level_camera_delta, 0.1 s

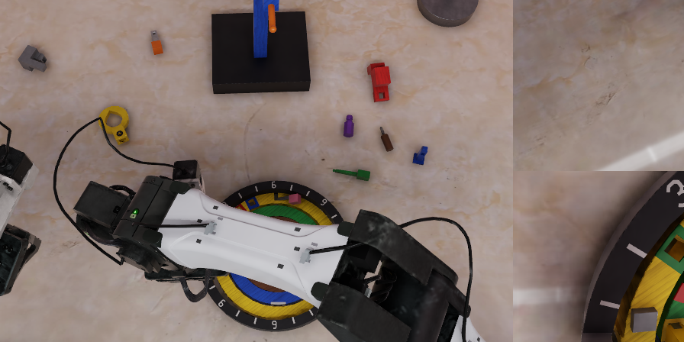R -73 813 211, 13 98 14, 99 -13 2, 13. L -283 713 207, 18 91 38, 91 -1 -42, 31. Camera 845, 0 92 39, 100 0 0

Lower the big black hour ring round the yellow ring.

R504501501499501500487 L500500500500500500499
